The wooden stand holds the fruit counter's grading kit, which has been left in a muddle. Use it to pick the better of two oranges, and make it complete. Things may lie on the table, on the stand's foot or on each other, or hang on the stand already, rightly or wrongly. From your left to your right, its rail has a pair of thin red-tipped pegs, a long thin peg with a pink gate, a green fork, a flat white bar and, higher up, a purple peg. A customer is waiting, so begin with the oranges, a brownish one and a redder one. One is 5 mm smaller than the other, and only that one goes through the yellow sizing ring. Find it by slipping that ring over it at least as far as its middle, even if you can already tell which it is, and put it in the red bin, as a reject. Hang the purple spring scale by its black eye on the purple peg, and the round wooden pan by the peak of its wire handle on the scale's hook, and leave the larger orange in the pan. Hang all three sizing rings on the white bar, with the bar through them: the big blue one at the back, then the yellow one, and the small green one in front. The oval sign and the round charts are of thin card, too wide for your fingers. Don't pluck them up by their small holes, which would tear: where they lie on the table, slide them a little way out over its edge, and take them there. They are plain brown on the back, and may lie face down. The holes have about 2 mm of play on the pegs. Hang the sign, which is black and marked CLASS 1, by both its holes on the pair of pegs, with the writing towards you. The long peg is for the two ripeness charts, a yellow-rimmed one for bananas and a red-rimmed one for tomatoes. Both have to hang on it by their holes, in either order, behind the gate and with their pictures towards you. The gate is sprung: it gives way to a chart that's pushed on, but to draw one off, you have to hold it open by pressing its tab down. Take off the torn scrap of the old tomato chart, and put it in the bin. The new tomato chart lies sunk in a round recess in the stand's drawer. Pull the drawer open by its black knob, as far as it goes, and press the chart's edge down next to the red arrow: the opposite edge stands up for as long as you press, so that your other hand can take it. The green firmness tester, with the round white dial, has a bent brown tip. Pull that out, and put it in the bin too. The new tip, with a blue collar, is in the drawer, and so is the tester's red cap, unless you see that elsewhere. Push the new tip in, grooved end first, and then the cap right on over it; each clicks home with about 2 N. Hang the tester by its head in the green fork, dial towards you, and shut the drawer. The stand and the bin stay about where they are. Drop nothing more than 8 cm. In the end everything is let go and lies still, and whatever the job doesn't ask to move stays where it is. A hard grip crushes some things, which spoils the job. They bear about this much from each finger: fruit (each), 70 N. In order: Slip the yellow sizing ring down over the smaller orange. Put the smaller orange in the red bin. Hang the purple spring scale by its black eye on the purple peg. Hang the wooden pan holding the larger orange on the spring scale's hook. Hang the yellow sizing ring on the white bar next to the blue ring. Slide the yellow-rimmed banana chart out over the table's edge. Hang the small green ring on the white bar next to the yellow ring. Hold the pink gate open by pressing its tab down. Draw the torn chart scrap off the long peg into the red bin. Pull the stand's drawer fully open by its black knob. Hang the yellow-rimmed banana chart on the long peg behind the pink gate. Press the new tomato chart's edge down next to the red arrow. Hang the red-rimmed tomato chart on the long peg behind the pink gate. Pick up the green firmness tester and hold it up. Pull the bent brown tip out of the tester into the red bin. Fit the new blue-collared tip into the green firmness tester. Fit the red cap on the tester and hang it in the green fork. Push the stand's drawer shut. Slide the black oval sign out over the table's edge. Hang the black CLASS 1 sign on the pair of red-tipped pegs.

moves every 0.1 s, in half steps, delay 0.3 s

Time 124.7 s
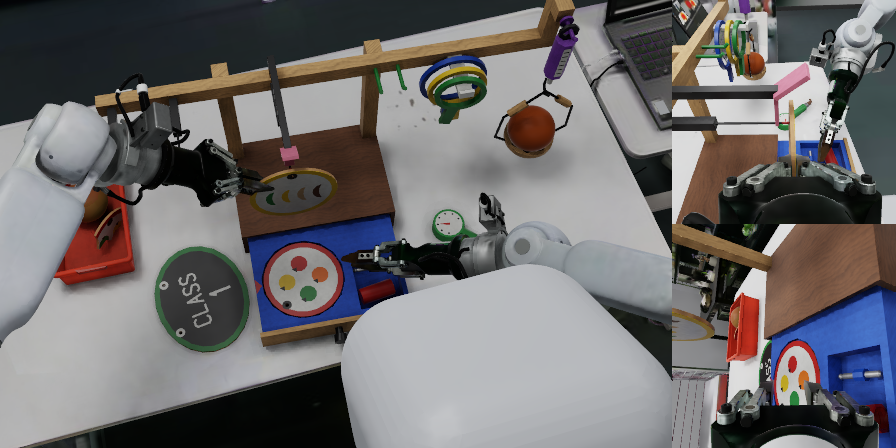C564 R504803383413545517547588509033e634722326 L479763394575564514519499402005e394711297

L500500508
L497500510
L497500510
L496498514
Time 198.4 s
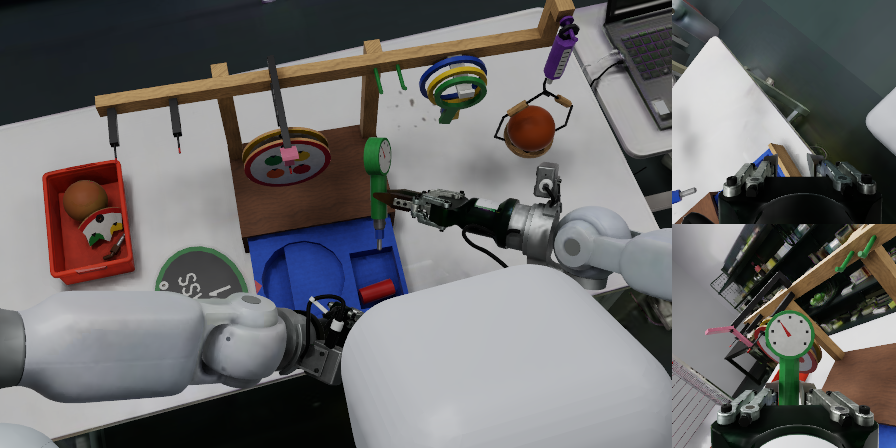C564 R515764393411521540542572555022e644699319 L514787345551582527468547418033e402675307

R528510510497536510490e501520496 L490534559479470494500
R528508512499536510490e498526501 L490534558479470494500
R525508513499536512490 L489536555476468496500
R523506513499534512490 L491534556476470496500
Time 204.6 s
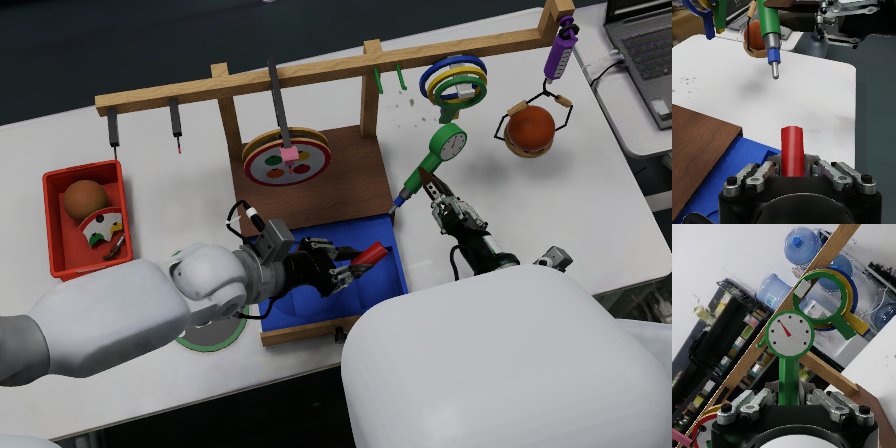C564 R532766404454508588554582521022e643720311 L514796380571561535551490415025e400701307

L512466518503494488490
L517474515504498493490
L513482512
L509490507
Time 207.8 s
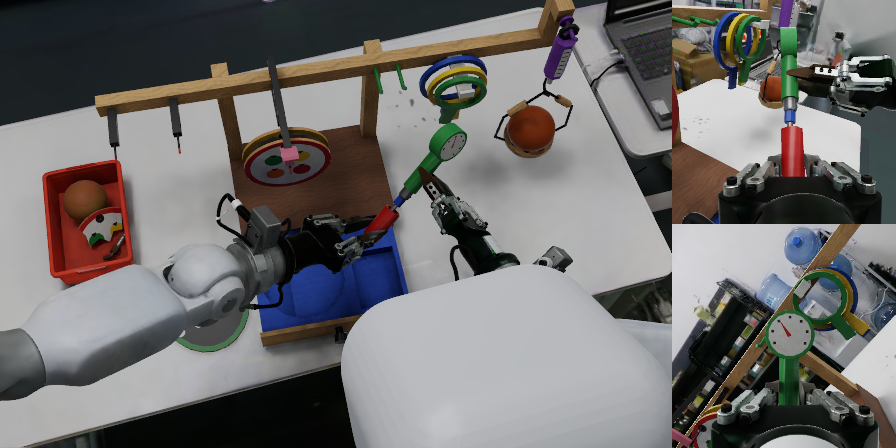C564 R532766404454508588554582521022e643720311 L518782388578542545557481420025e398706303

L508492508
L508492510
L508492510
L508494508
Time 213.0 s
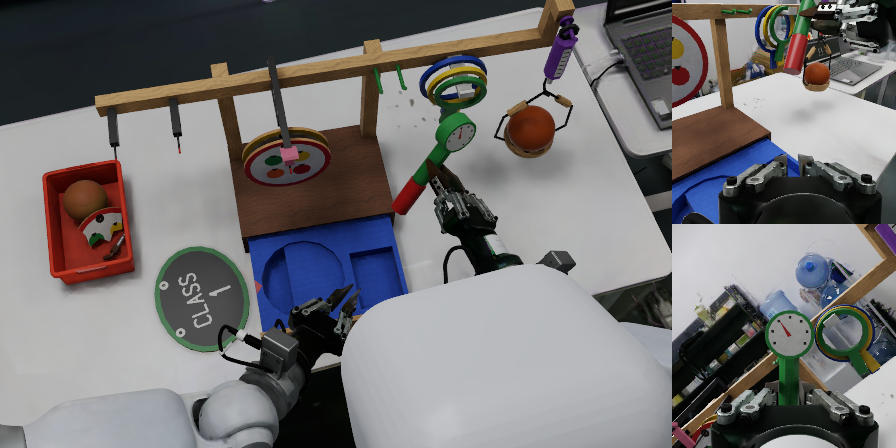C564 R534754402462505592570567525022e644724304 L509788365550543575585494447012e391719287

R486452527515508481490e470556502 L497542466498490501500
R487460534518512474490 L493546467501488502500
R487486540520512474490 L494562461499488502495
R486516538519510476490 L493568465499490502495e520556479
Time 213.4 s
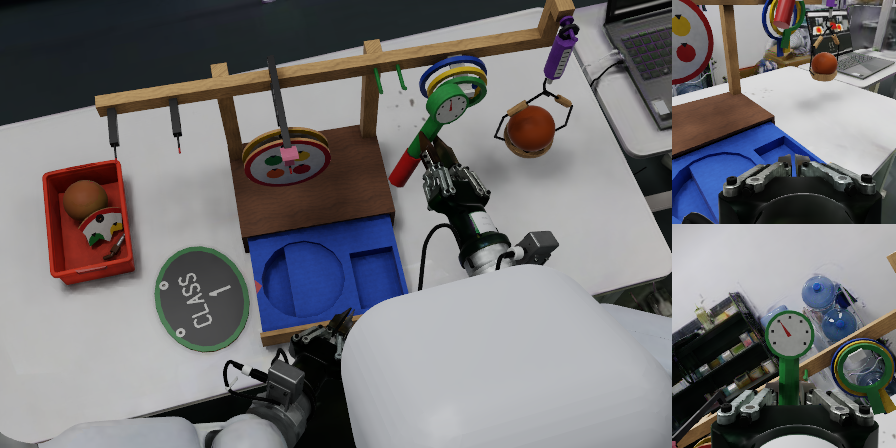C564 R531744407467502594580554527022e640731306 L507794359543543579589496454005e393725286

R490550537514512473490 L495568472499492502500e521554477
R488554536514514473490 L492570475499490502500
R489554534515512475490 L495556482499492502500
R492550531512510478490 L496548484498494501500
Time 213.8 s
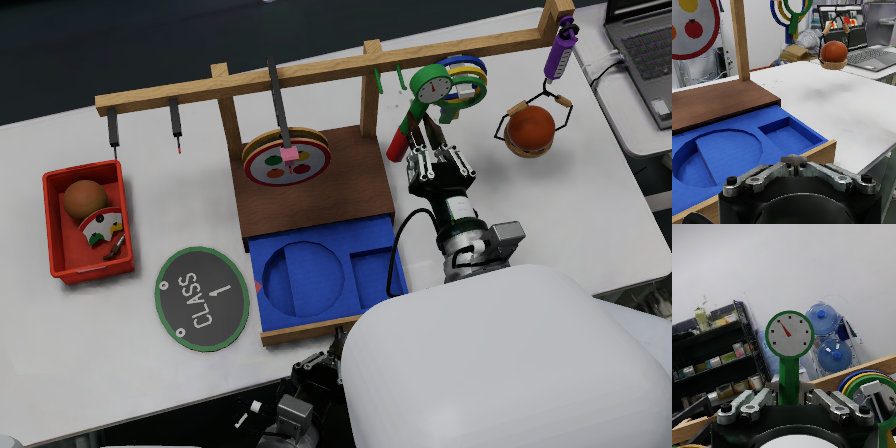C564 R527742414474493596590534527022e632742310 L506805353537542583592498460000e397734284

R499542525509510482490 L497532489
R500530521508508486490 L498520491
R500526516505506489490 L497512495
R502522515505506491490e481522495 L499506498
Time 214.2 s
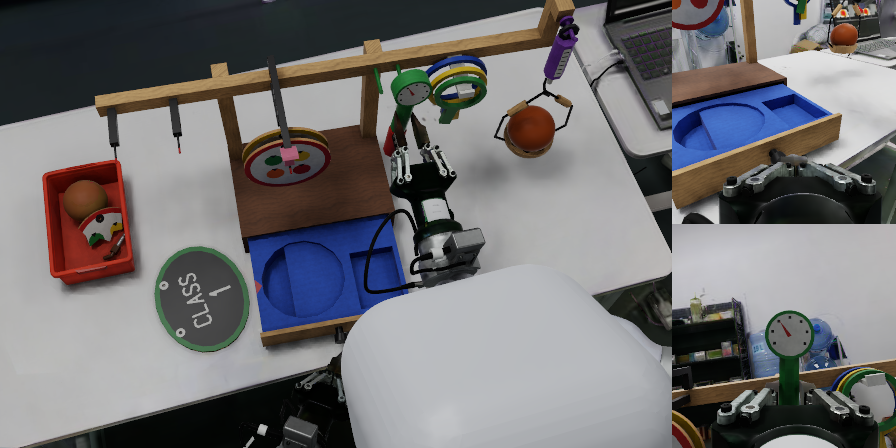C564 R524751420479487597596515523022e623750313 L505814350532542585594499465000e400741282

R503518511505506491490e483520493 L501506496
R506520510504506493490 L501506496500498500500
R506516510504504493490 L501506496
R504516509502504492490 L501506496
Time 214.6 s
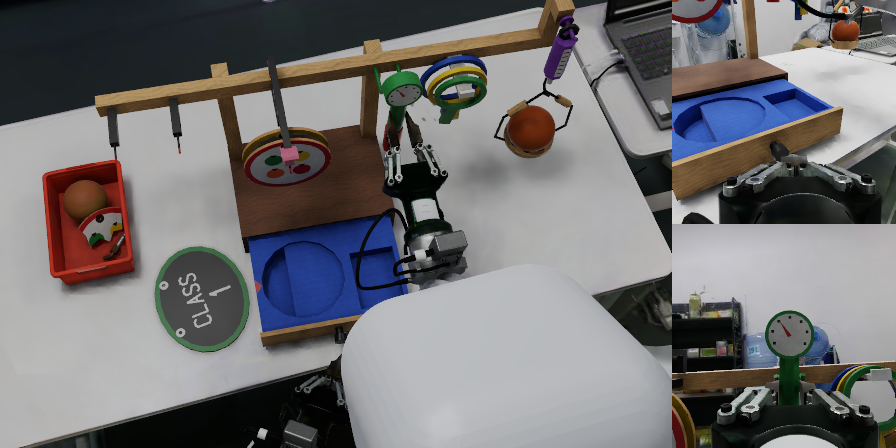C564 R522755423480484597598507521022e619753314 L504816350532542585594499465000e401742282

R504514509504504493490 L499504498
R502510507503504497490 L499504498
R507508504
R508502502
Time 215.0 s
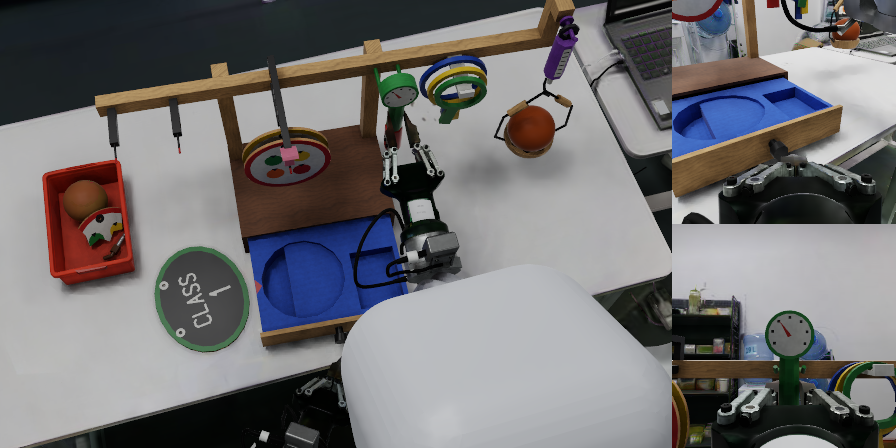C564 R522758424481482597598502519022e617755314 L504817350531542585594499466000e401743282

R508502500
R508500500
R508500500
R506502500
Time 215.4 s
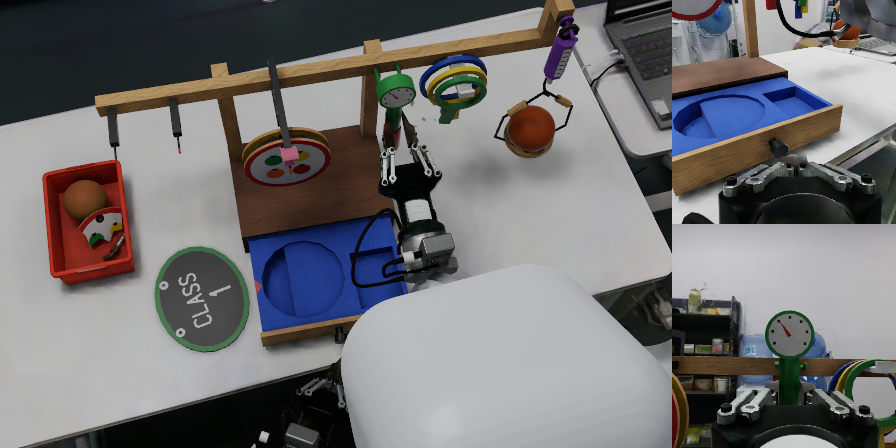C564 R521759425482481597598500519022e616756314 L504817349531542585594499466000e401743281

hold
hold
hold
hold
hold
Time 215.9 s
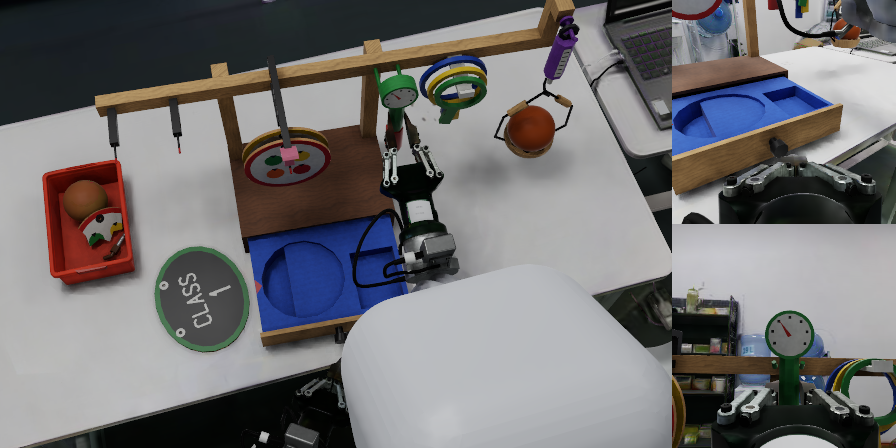C564 R522759425482482597598500518022e616756314 L504817349531542585594499466000e401743281

R499500504
R498500508
R496500515
R496500522
R496500528
R496500530
R495500532
R494500529
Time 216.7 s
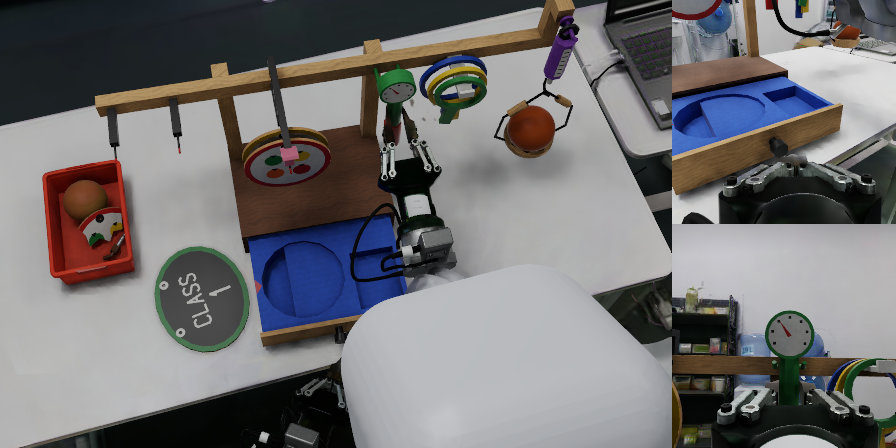C564 R521759428483482597598500518022e614756315 L504817349531542585594499466000e401743281

R497498520
R498500516
R497504518
R499504518
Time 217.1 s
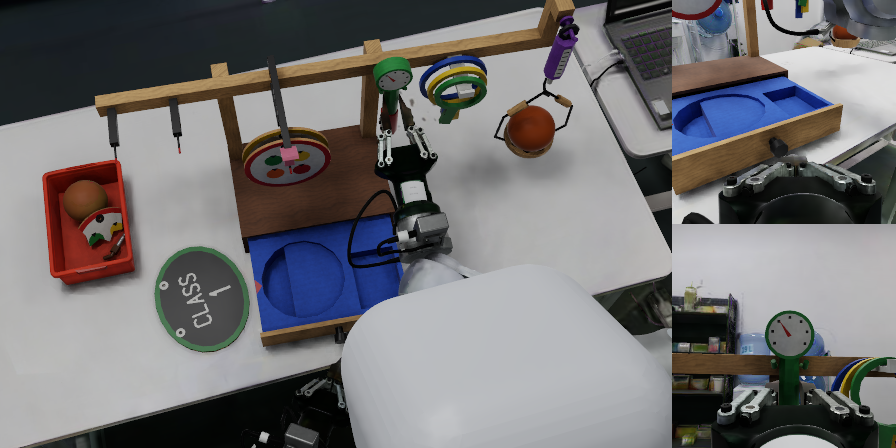C564 R520760433483482597598500518022e612757318 L504817349531542585594499466000e401743281

R498506514
R499510512
R498510508
R498508506
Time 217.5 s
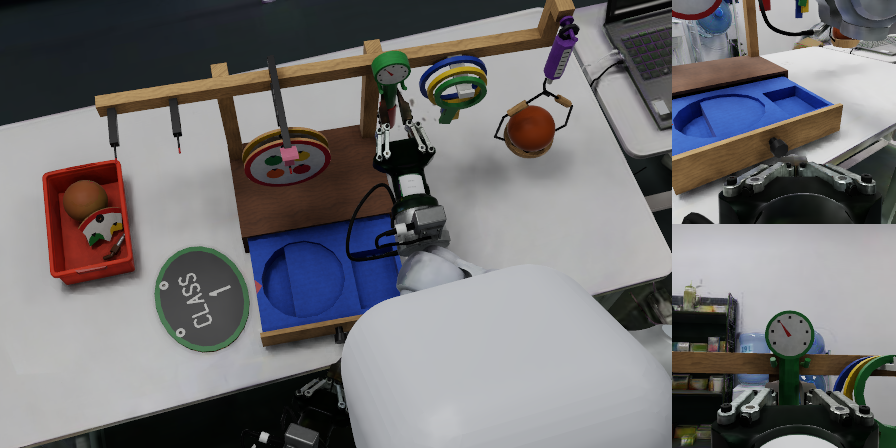C564 R520760436483482597598500518022e610757319 L504817349531542585594499466000e401743281

R497506503
R498504501
hold
hold
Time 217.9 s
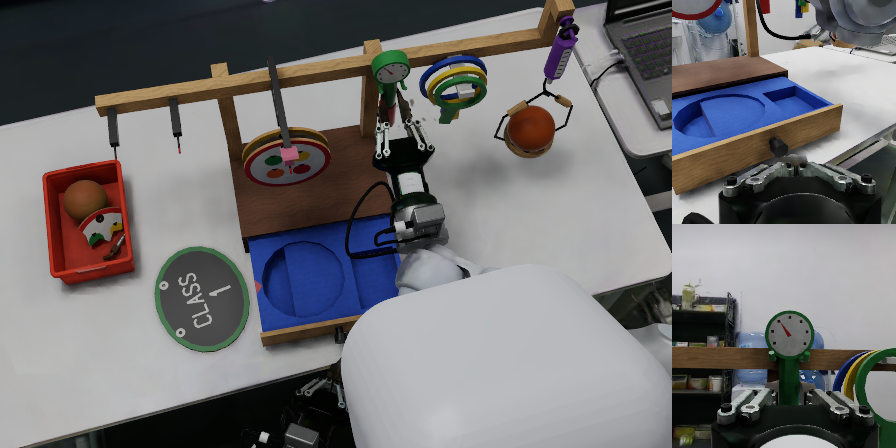C564 R520762438483482597598500517022e609758319 L504817349531542585594499466000e401743281

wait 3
R500500500500498500516
R500500500500500500516
R502502501498500499513
R502502501498500499505
hold
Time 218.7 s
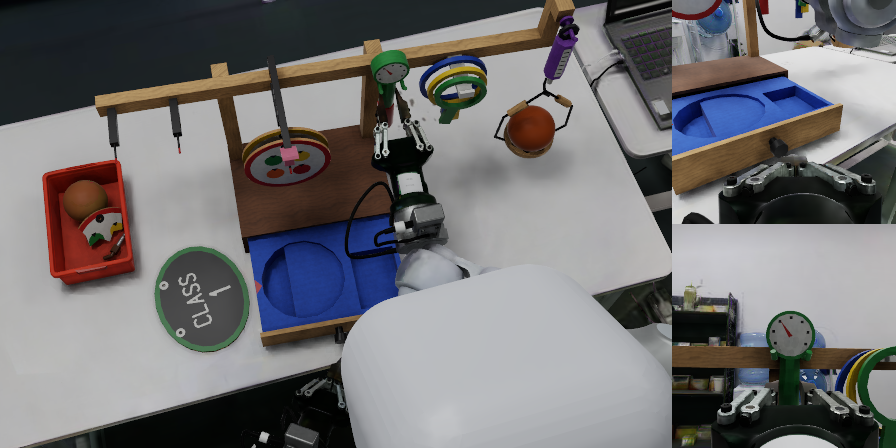C564 R519762438482481597598500518027e609758319 L504817349531542585594499466000e401743281

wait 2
R502500492 L498502506
R504502486 L499506512
R507508469 L496508524
R508512455 L495506534
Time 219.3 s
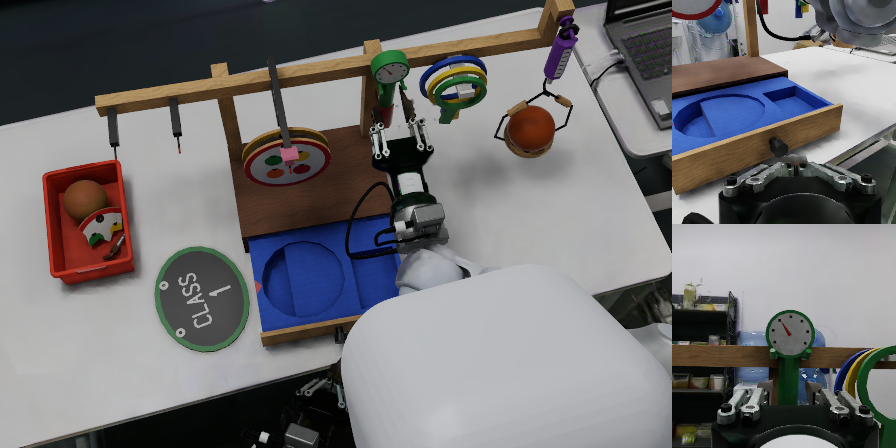C564 R520762437482482597598500518036e609757319 L504817349531543585594499466000e401743281

R507510444498496499500 L491504547
R508504440496492499500 L489502555
R508496440490482497500 L487498563
R506490441486474496500 L486494567
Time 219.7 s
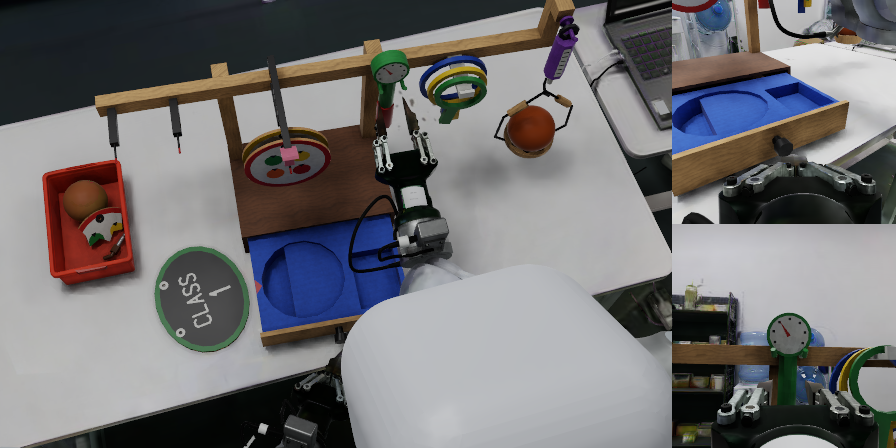C564 R521763431482482597598500519036e613756316 L504820353531543585594499466000e402743283

R507480444487470494500e585428471 L485492570e500496506
R503476445485466494500e582416473 L484492574e501498504
R506476450485470494500 L482492574
R506476456487472494500 L482494572
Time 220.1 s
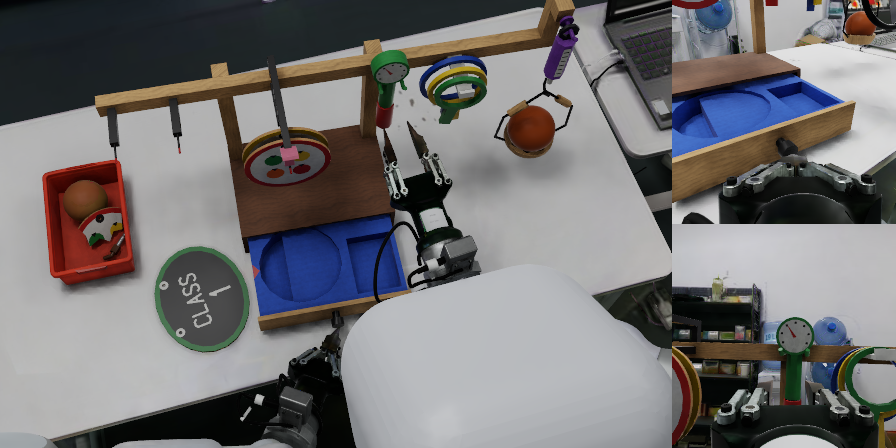C564 R522763419467490594595499533036e626748312 L502821363532543584594498466000e402741286

R503484468491480495500 L482492574
R505488483497490497500 L482492574
R499494489 L486492550
R501500496 L488492544e504504501
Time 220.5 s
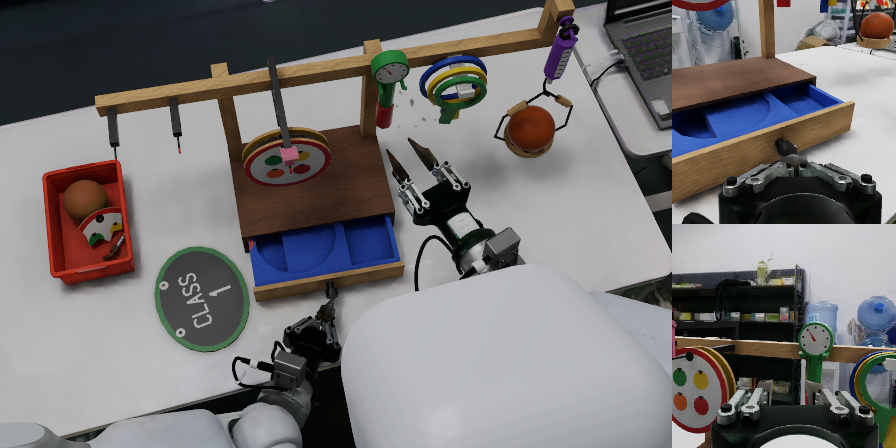C564 R523759410448501585585500552036e639732308 L500821376532543584594498466000e403741288

L491494541e504504501
L488494544
L493496527
L493494525
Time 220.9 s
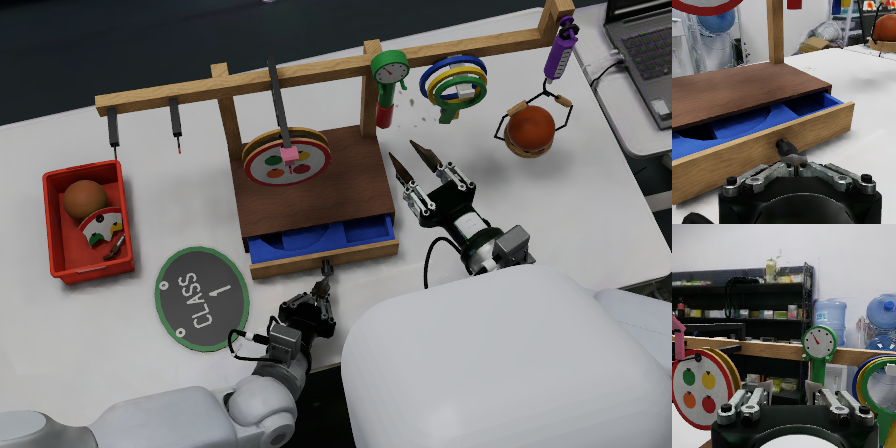C564 R523758408445502584584500555036e641728307 L498820385532543585594499466000e404740290

L493494525
L493492527
L493492525
L493494525
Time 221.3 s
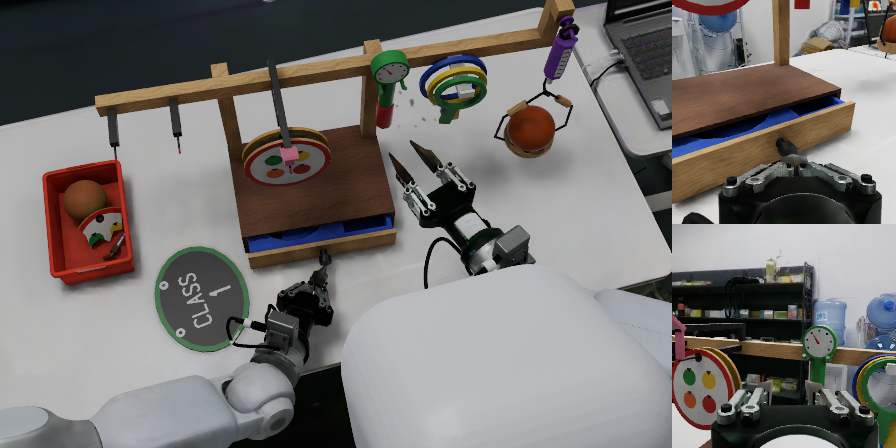C564 R523758408445502584584500555036e642728307 L497821390531543585594499466000e405741291

L494494523
L494492523
L495492517
L494492513
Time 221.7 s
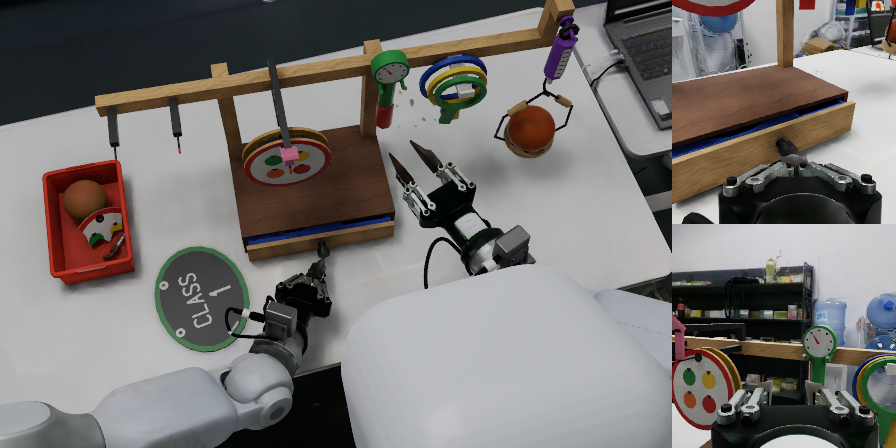C564 R523758408445502584584500555036e642728307 L497821393531543585594499466000e406740292

L495494509
L496494507
L496494507
L498494508
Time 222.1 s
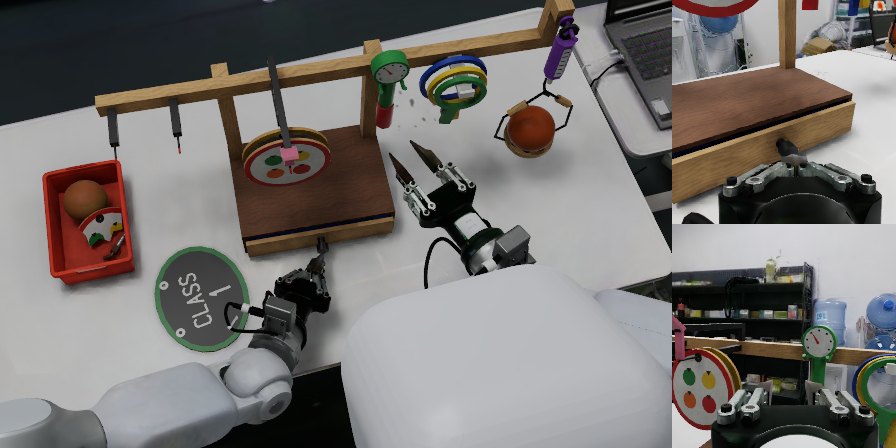C564 R523758408445502584584500555036e642728307 L496821395531543585594499466000e406740293

L498494508
L499496504
hold
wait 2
L502496494
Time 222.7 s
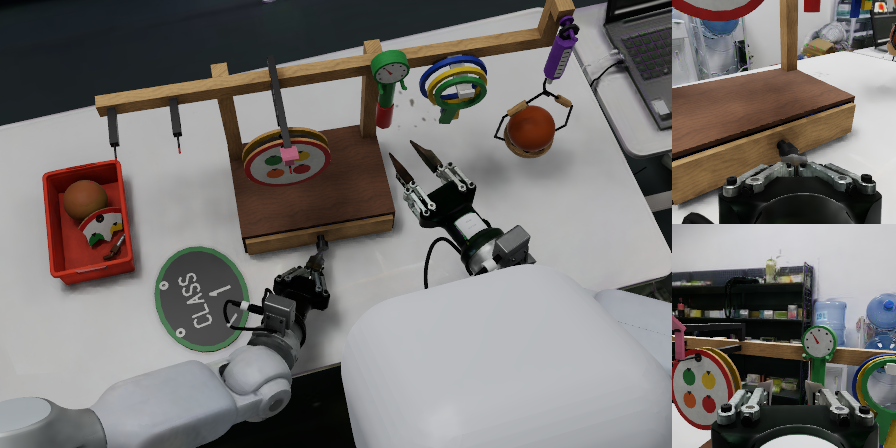C564 R523758408445502584584500555036e642728307 L496820396531543585594499466000e406740293

L501492488
L504488472
L505486460
L500490456494496500514
L491492458490490499507
L475498470485484496510
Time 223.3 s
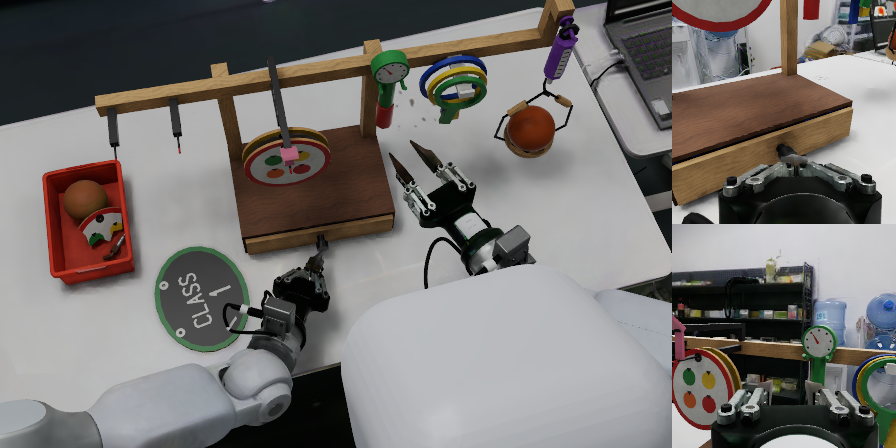C564 R523758408445502584584500555036e642728307 L496817393530542586594499467000e404739292

L459504483481478495500
L446508493479474494513e492506477
L445510497477472494511e493508479
L440512498477470494516
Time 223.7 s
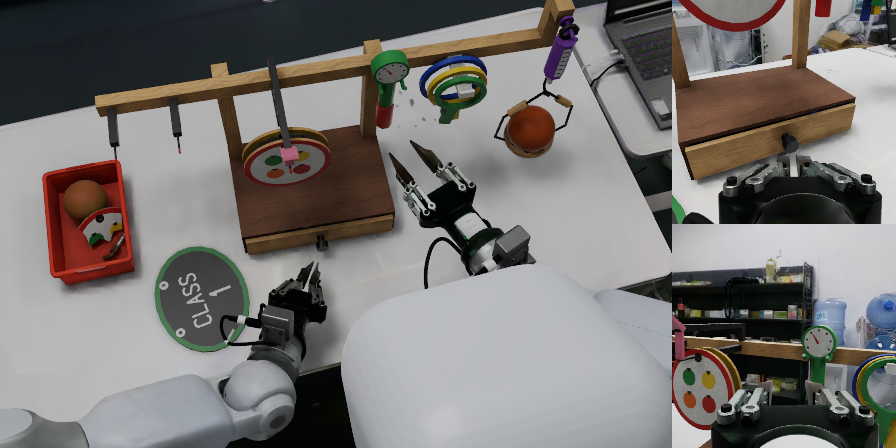C564 R523758408445502584584500555036e642728307 L491816388522549584597496476009e402738289

L442508501477470494511
L439510502476470496516
L441508504478470496511
L440506508479470494516
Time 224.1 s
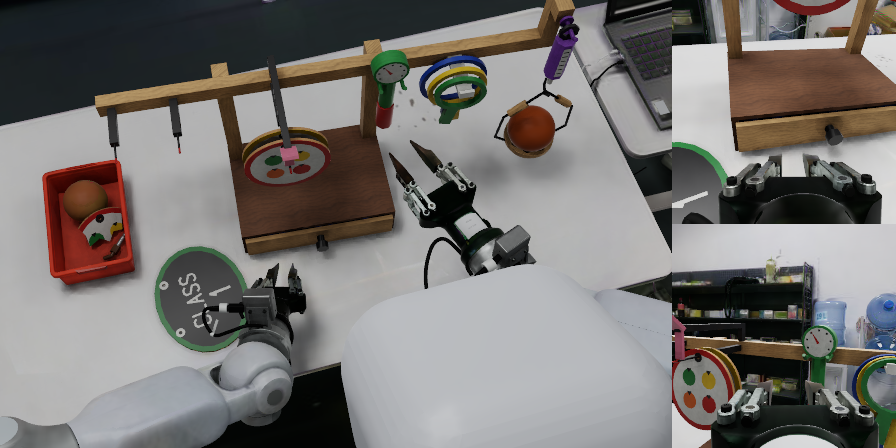C564 R523758408445502584584500555036e642728307 L479818388507562578599490499026e400738287

L440506506479470494511e506508500
L437506510478470496517e508510502
L441510504477470494512
L439512504477470494516
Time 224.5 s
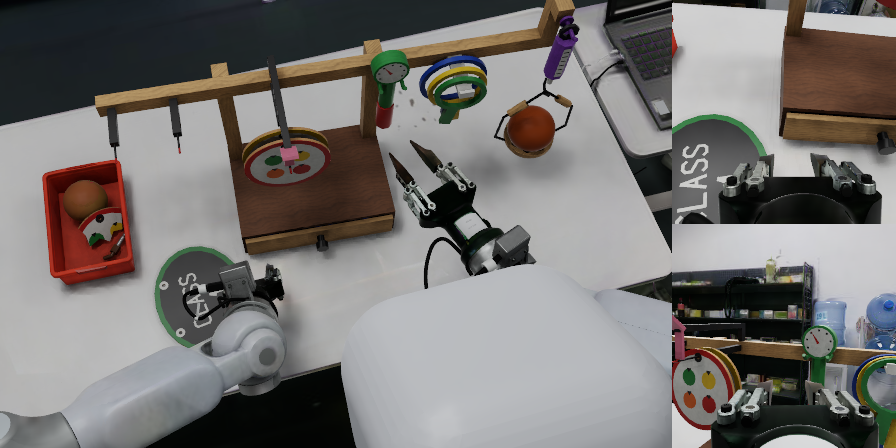C564 R523758408445502584584500555036e642728307 L466820388493575566597488523044e401738288

L436508507478470496511
L435506509478470496516
L437508510476468496511
L436508514480472497514
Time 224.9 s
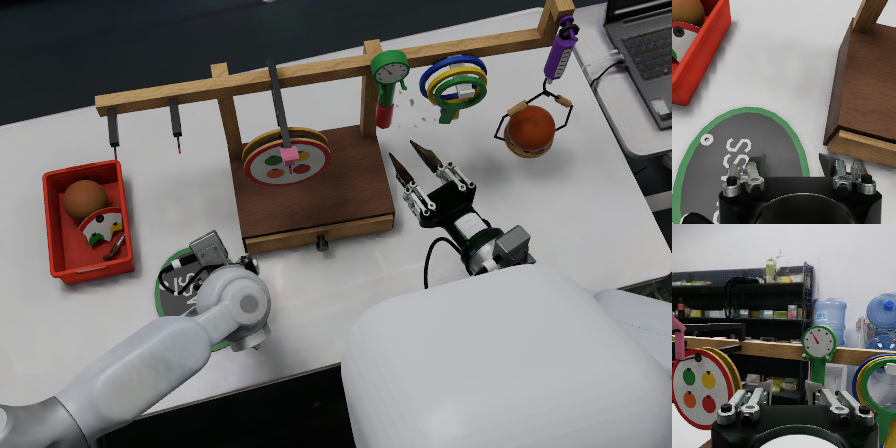C564 R523758408445502584584500555036e642728307 L453822388484585549589491545062e402739290

L446508516484478498509
L463508506490486499506
L474506512494492498505
L478508513494494498500
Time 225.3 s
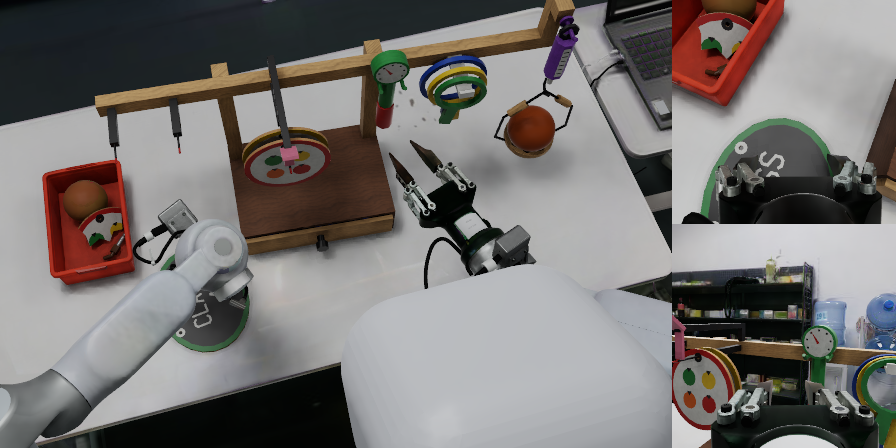C564 R523758408445502584584500555036e642728307 L442824390479592533578496562077e405738294

L475506514496494499500
L485506508e500484515
L490506508e496482514
L485504508
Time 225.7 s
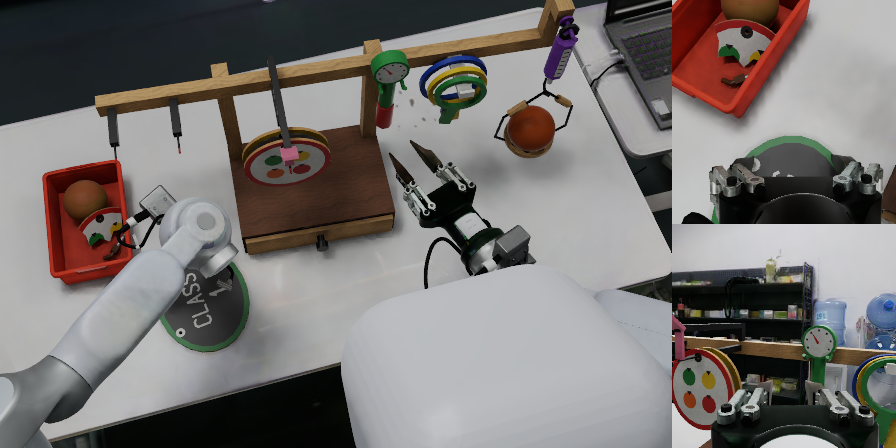C564 R523758408445502584584500555036e642728307 L435825392477594526573499569086e406737297

L485508508
L490508508
L492508506
L494506507
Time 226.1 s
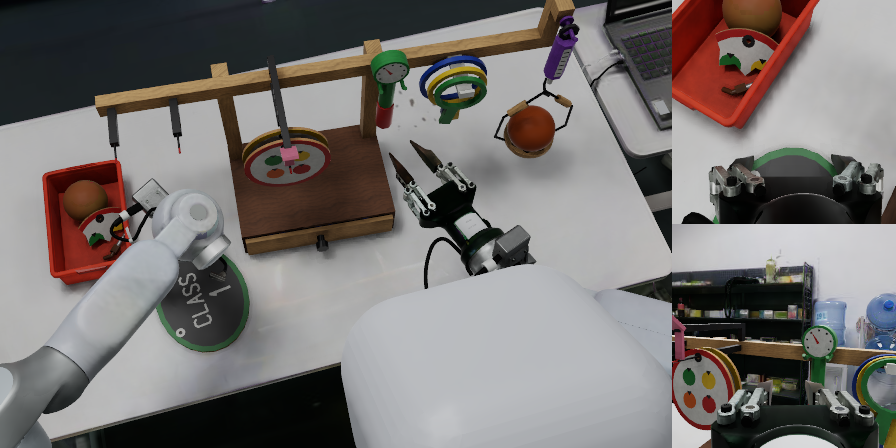C564 R523758408445502584584500555036e642728307 L432825395477594525572499569086e406734299

L498506501e500490508
L501504498e500490508
hold
L499504498
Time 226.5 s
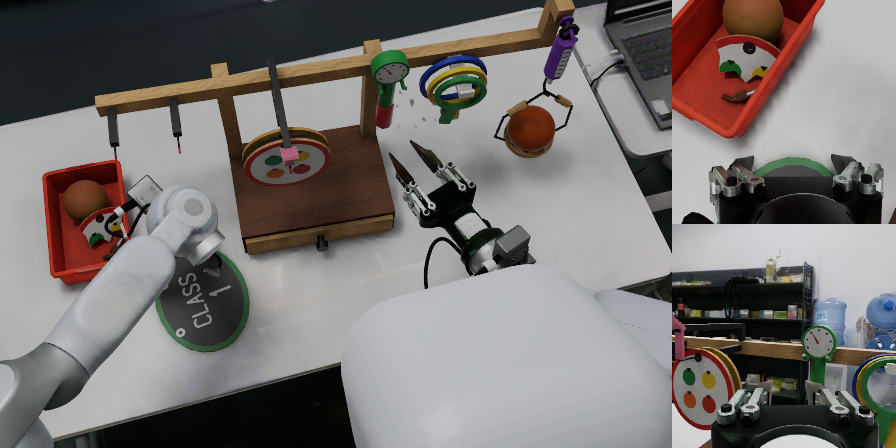C564 R523758408445502584584500555036e642728307 L431826396477594525572499569086e407734300

L501504498
L501504498
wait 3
L501506498
L501508498
L503512497
L505518495
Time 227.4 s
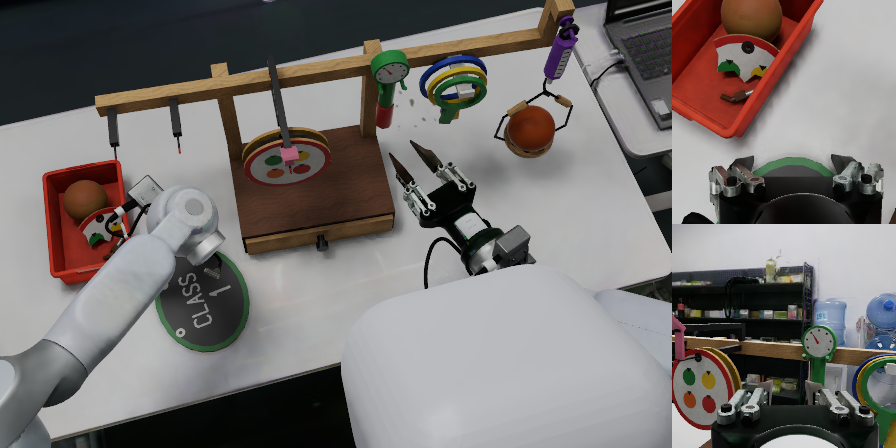C564 R523758408445502584584500555036e642728307 L430826396477594525572499569086e406733301

L509518488
L512514485
L521508477
L525504470e495496496
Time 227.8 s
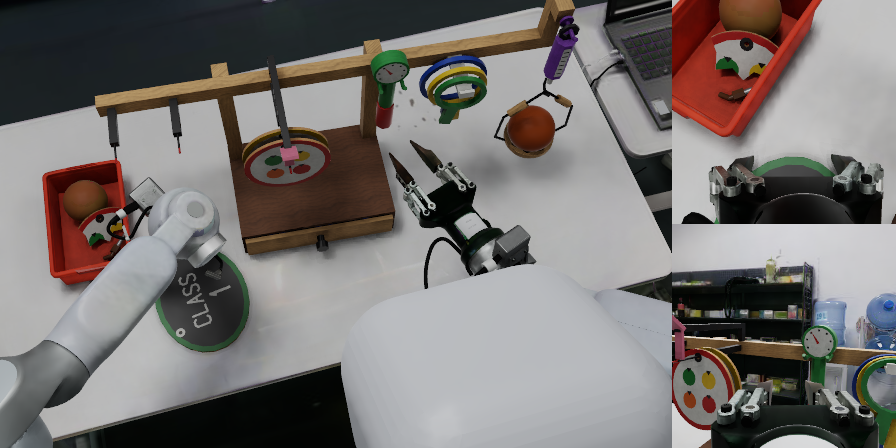C564 R523758408445502584584500555036e642728307 L431828396477594525572499569086e407733300

L533504463e493496496
L535504462
L538502461
L538504459
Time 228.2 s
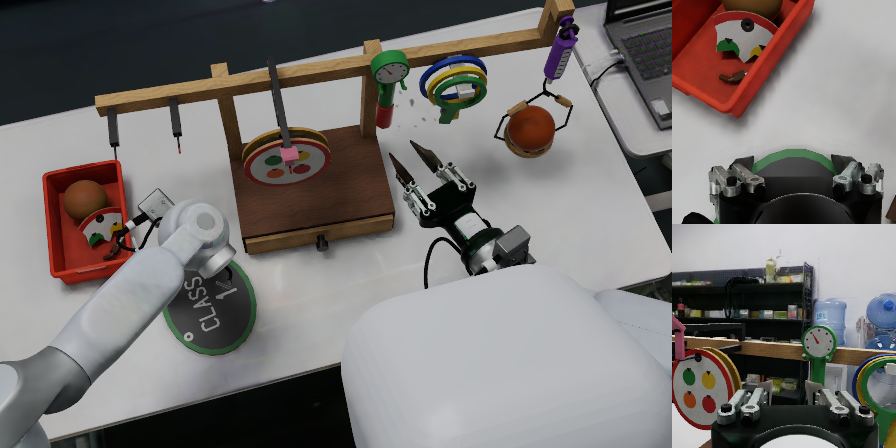C564 R523758408445502584584500555036e642728307 L435829392477594525572499570086e406734299

L538504459
L538504459
L536506458e498496501
L536506458e499492504
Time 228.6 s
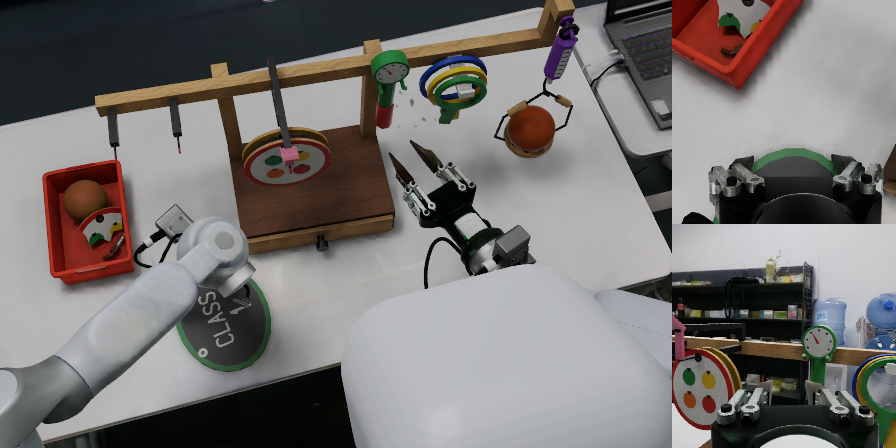C564 R523758408445502584584500555036e642728307 L442829385477594525572499569086e405734298

L536502460
L538502459
L535502462
L532504465
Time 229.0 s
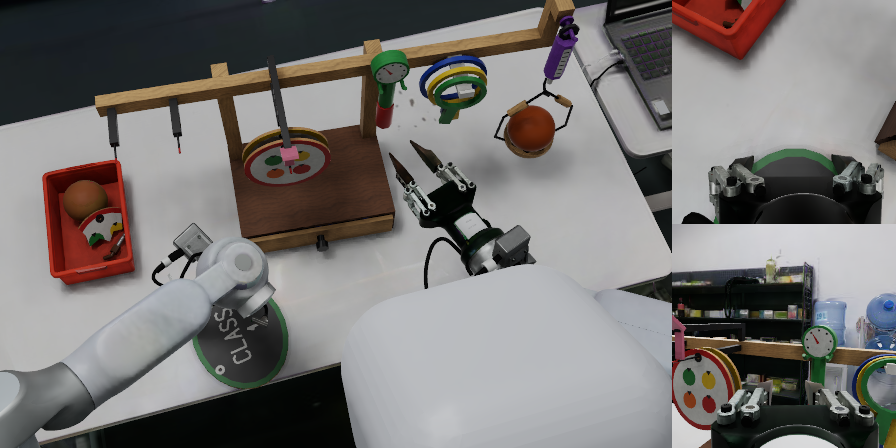C564 R523758408445502584584500555036e642728307 L448829378477594525572499570086e405734297

L527504470e503488513
L523504475e502482517
L517502482
L516502486
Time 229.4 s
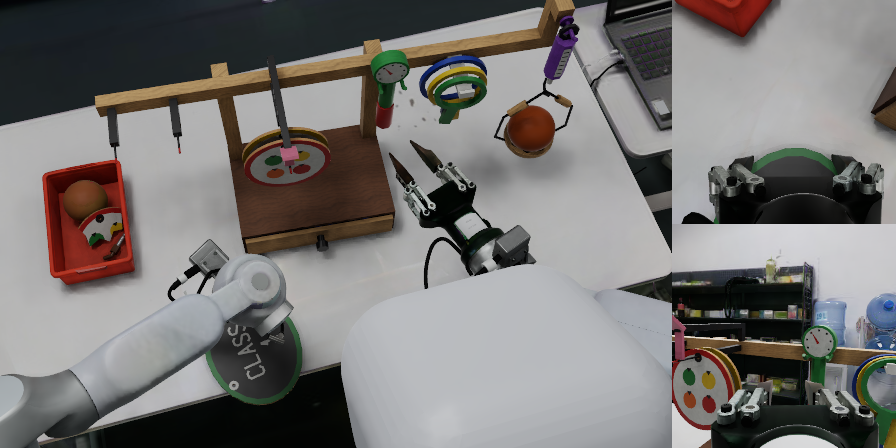C564 R523758408445502584584500555036e642728307 L454829372477594525572499570086e405735297

L514502485
L514502485e502482517
L515502483e503478519
L512502487
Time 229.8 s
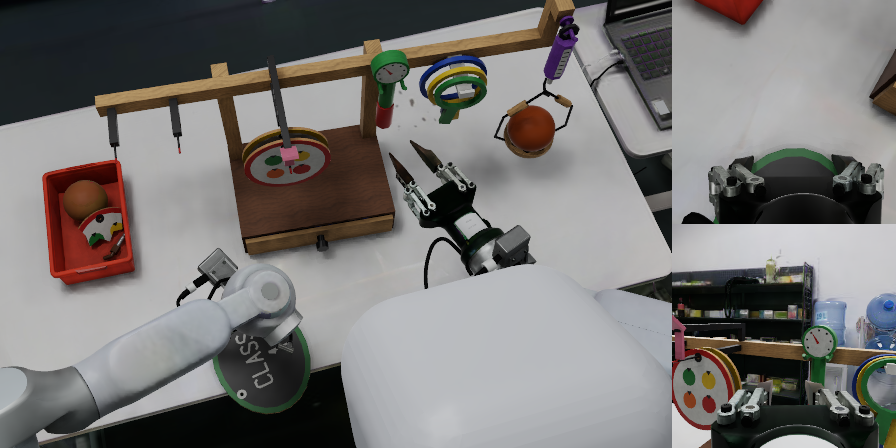C564 R523758408445502584584500555036e642728307 L457829369477594525572499569086e405732299

L508502492
L505502495
L504502495
L504502495
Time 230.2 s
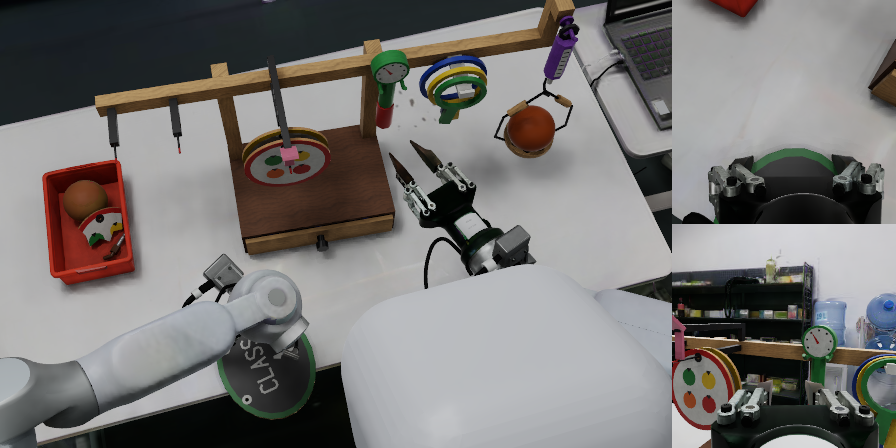C564 R523758408445502584584500555036e642728307 L459829367477594525572499569087e405730301

L503502497
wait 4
L500498500
L498492501
L496480501
L493466502503500497500e482464503
L488458499507502489494e462454481
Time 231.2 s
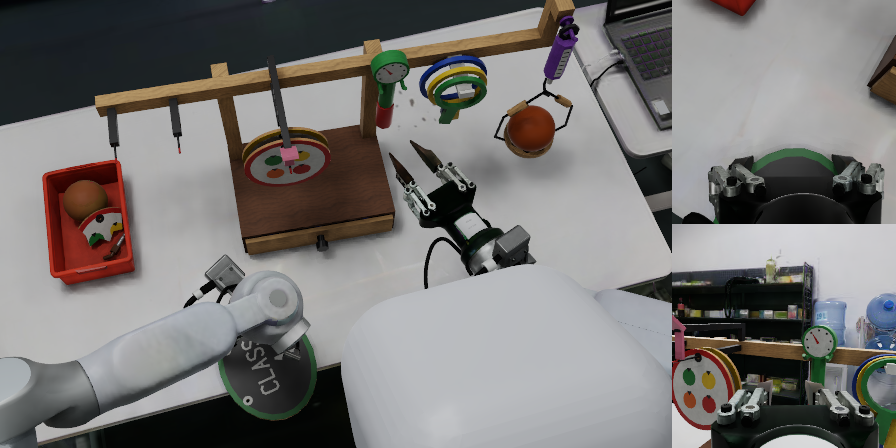C564 R523758408445502584584500555036e642728307 L460829366477594525572499569087e405729301

L482458491511504484494
L481472470511506476488
L484478460513506468491
L481486449513506466486
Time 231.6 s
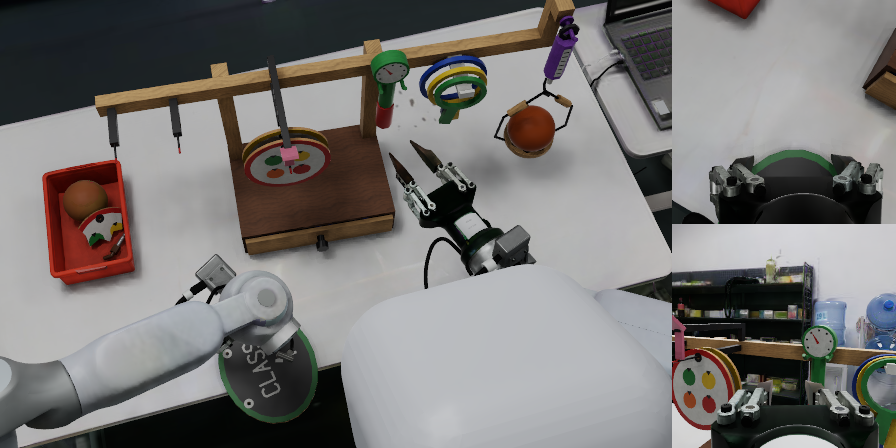C564 R523758408445502584584500555036e642728307 L459824364483595527573494568084e400724297

L481488447513506466490
L479490447513506466486
L477490448513506466490
L476492446513506468486
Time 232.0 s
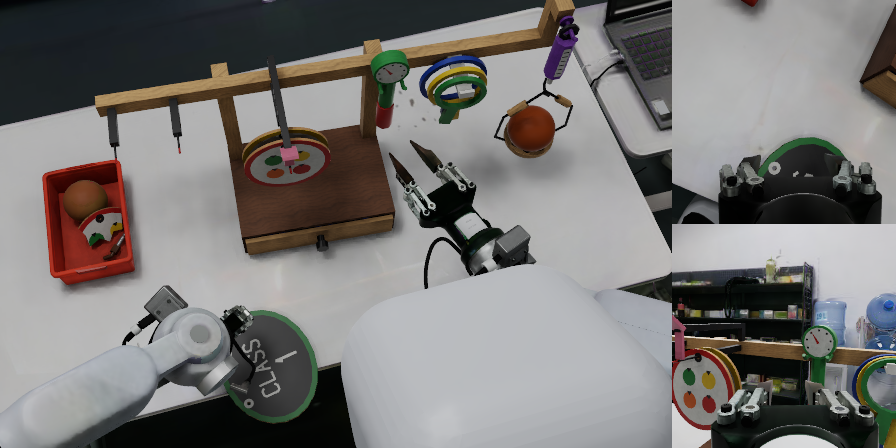C564 R523758408445502584584500555036e642728307 L457820357506593536573471562069e387718276

L476492446513506468490
L476496444513508468486
L471498446513506468490
L471502446511506468487
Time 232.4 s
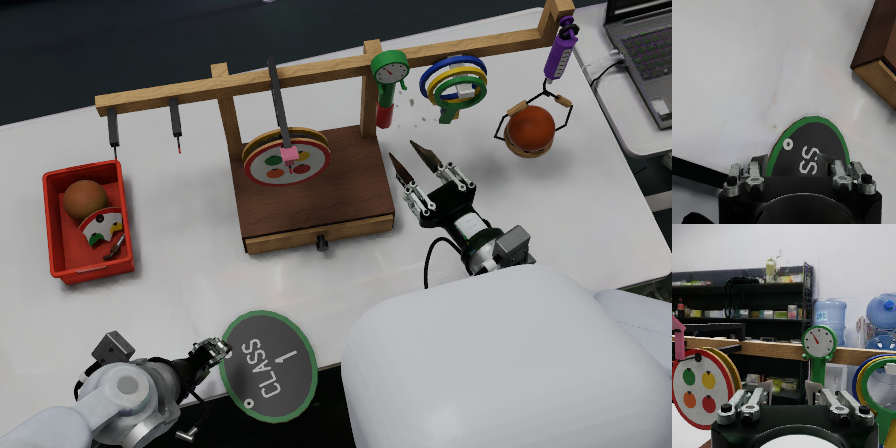C564 R523758408445502584584500555036e642728307 L455818347532583545565446553053e381710253

L473504447513506468491
L483512458516502471491
L492520461516500471495
L510526470520500472500
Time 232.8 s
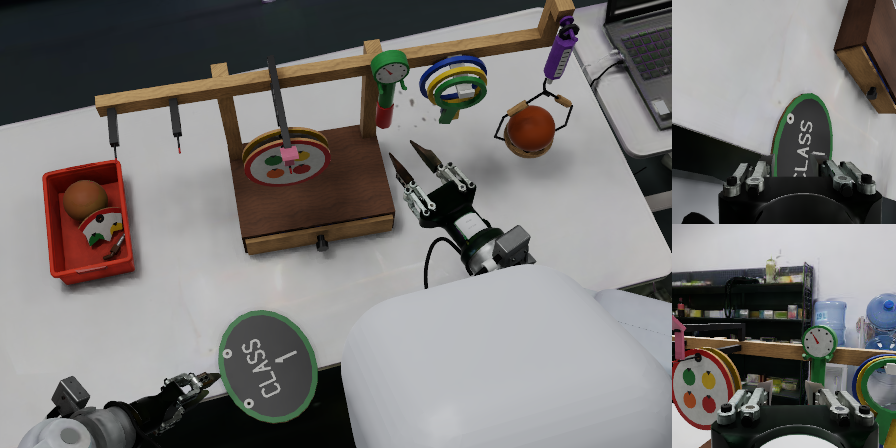C564 R523758408445502584584500555036e642728307 L453815337556566550551425542038e380704241

L517534476521500475500
L525536476521500475500e515576523
L522538479521498475500e521586520
L509528488512496485500
